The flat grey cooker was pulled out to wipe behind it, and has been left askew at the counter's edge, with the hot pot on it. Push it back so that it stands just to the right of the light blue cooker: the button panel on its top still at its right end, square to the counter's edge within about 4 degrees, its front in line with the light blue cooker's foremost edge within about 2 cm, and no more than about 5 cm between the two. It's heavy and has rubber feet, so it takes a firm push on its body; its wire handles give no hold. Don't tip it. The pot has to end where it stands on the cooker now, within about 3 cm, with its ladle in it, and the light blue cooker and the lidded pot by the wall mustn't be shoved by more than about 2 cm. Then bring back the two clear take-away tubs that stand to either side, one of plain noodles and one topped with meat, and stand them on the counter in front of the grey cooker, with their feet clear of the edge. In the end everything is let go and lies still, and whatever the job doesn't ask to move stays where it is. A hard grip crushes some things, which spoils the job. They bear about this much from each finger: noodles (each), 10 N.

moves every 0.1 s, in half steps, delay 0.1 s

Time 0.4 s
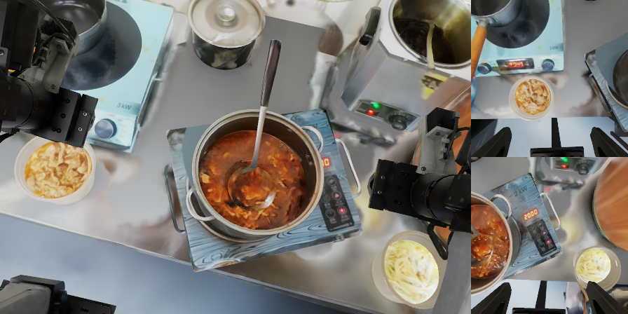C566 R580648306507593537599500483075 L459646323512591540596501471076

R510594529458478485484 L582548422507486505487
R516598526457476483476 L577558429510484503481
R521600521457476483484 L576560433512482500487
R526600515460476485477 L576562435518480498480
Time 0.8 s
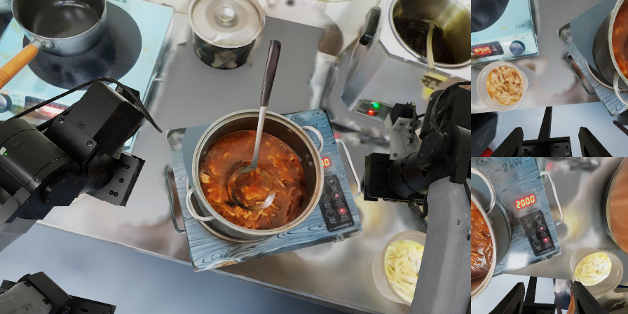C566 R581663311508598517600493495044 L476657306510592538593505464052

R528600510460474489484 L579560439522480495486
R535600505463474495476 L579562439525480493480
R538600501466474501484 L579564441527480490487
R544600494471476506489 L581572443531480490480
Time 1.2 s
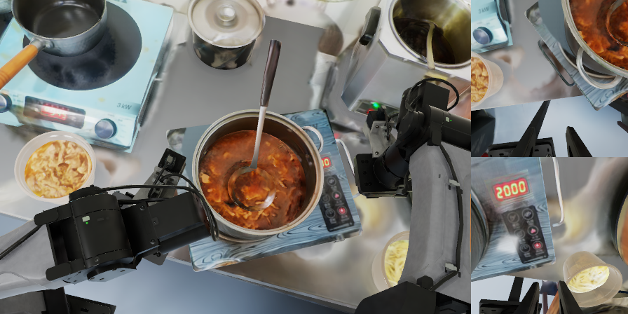C566 R584679315509600501599491508014 L490669291510589544591509461026

R549600487475478511500 L583578444535480487486
R546598484480478517500 L584580446540480481490
R538600483485476522500 L584582450545480476500
R524592483490476528500 L582590461551480471500
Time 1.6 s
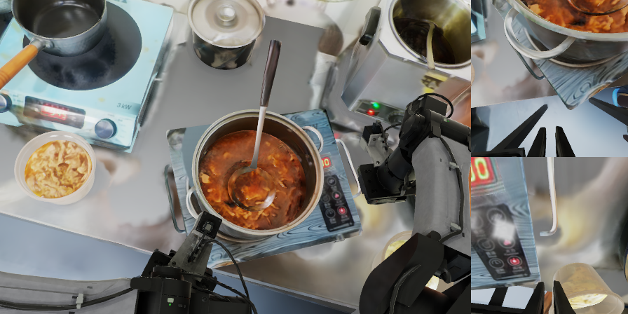C566 R593694314504600492599497516011 L504685278511582556592514463010

R510586485494476531500 L579596469556482466500
R496572488500478532500 L563592502562480463500
R488564487502480532500 L548582526563482461500
R480554489502484530500 L527554553558482466500
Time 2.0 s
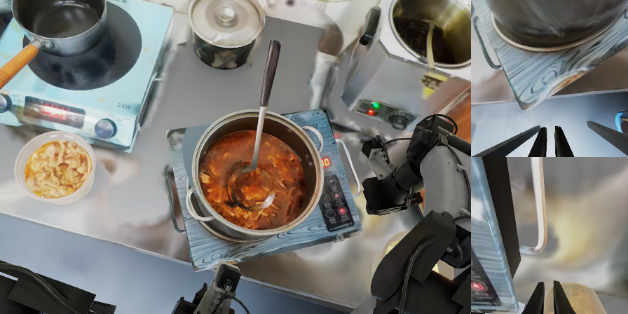C566 R597705313493599492597508524011 L514705273513564575595514472010

R476548489502486530500 L512530563553484471500
R472542488502488528500 L504506560545488478500
R472536486501490526500 L496498559540490485500
R476526485499492522500 L492490543531494492500
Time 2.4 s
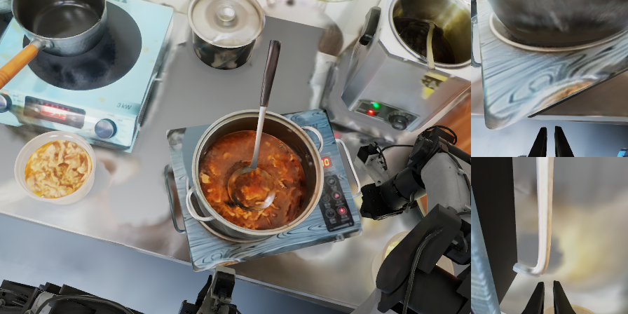C566 R596711313485599495594516530011 L516711280514548587598507481010

R480518485496494517500 L492486531524498499500
R482514484496496515500 L491486521518500502500
R481512482494498513500 L489488520515500506500
R481512480492498513500 L486490518515500506500
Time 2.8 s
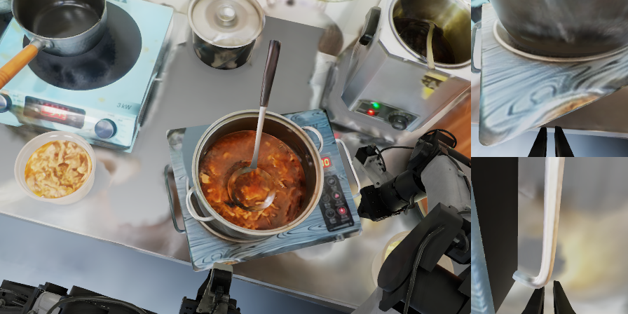C566 R595711314483599498593517532011 L517711281515544588598503482010

R481512478492500513500 L486490518515500508500
R483510478491500511500 L486492516513500508500
R485504480493500509500 L487494512509500509500
R488500485493500505500 L489494508505500507500
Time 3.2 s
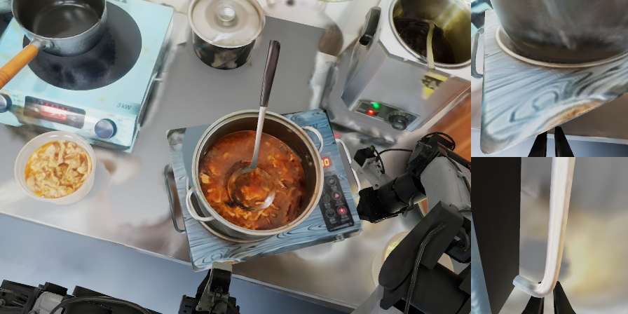C566 R594713313480598496592521532011 L516710283515540590598504482010

R490498489495500505500 L492496503503500508500
R495498491 L494498501
R497498494
hold
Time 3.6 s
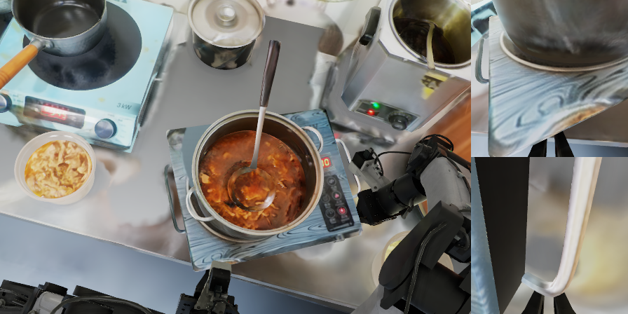C566 R593713311477597494592523532011 L515709283514539591598506482010

hold
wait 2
R488500500 L493500507
R480500499 L492500513
R475500497 L490498515501500506500
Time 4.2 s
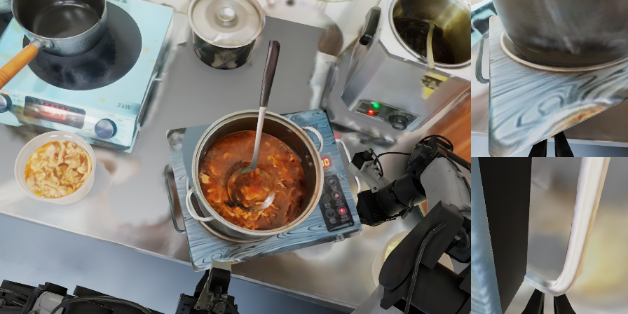C566 R592714310476597492592525531011 L515709283514539591598507482010

R480494503502500500500 L486498518501498506500
R463488495499498506500 L474496530506496511500
R443484483494498515500 L463492541510494517500
R430482477489498520500 L456488548515492520500
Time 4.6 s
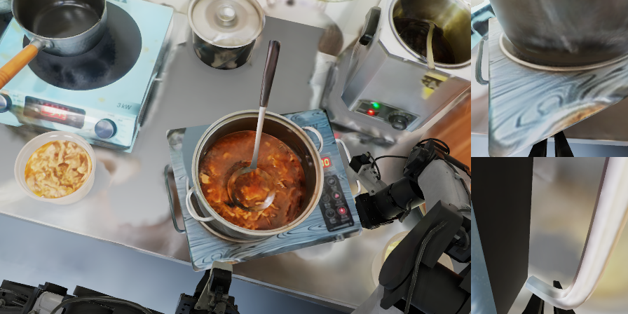C566 R592715310476597492592525531011 L515709283514539591598509481010

R417480469485498526500 L451486555517490522500
R413478465484496528500 L447484559517490524500
R406478462482496531500 L442482562520490526500
R402476459482496533500 L438482565522488527500
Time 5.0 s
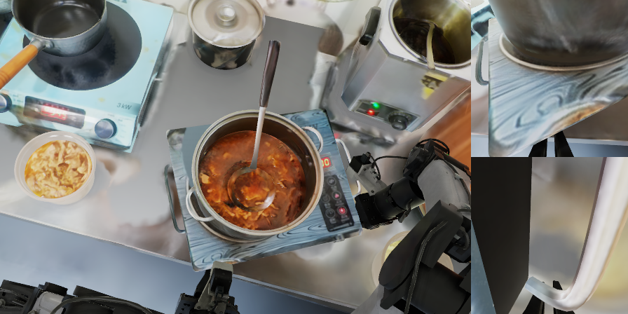C566 R592715309476597492592525529010 L515709283514539591598510481009

R397476455480494535500 L436480567522488529500
R393474452479494537500 L433480570522488531500
R388472450477494539500 L431478572525488533500
R386472449477494541500 L427478574525488533500
R382472447475494542500 L425478577525486533500
R380472447475494542500 L424476577525488533500
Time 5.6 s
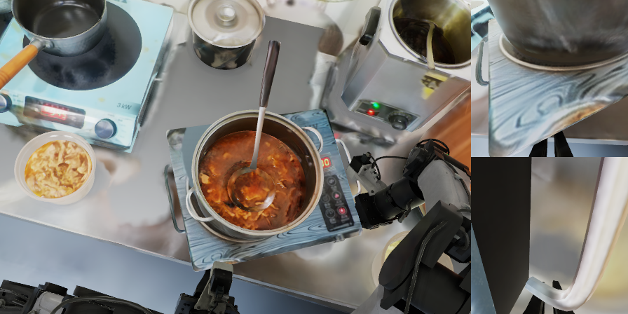C566 R592715309476597492592525529010 L515709283514539591598510481009

R380470447477494541500 L424476577524488531500
R378470448478494543500 L422476579524488531500
R378470450478496543500 L420476579526486531500
R378470450478496543500 L418476582526486531500
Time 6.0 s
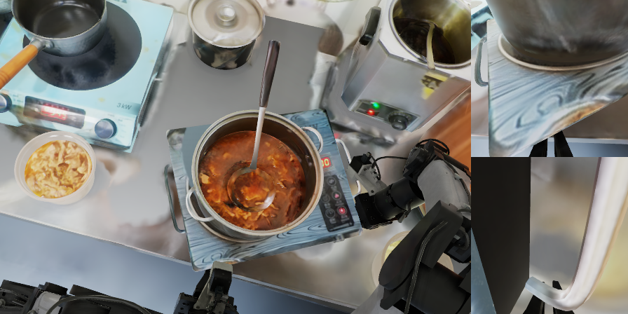C566 R591715309476597492593525528009 L515709283515539591597510479009

R376470448478496543500 L418476582526486531500
R374468450478494543500 L416476582526484529500
R374468448478494543500 L414476584526484529500
R372468449478494545500 L414476584526484531500
